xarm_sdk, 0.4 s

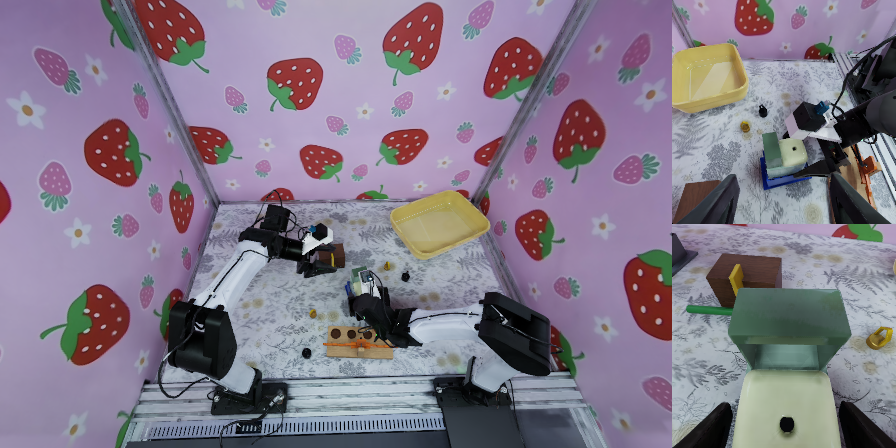R 272 -24 86, 82 20 -53, 24 -97 0, 77. L 295 76 251, 0 -91 -42, -100 0 1, 65. Camera -128 76 911, 64 -2 -77, -3 -100 0
right.set_servo_cartesian([272.3, -23.9, 85.7, -179.6, -57.9, 13.5])
right.set_gripper_position(729)
left.set_servo_cartesian([295.5, 76.2, 251.2, 179.1, -65.3, -89.2])
left.set_gripper_position(616)

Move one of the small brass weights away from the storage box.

right.set_servo_cartesian([260.7, -24.4, 158.4, -176.6, -59.8, 11.8])
right.set_gripper_position(657)
left.set_servo_cartesian([295.5, 76.2, 251.1, 179.1, -65.2, -89.1])
left.set_gripper_position(619)
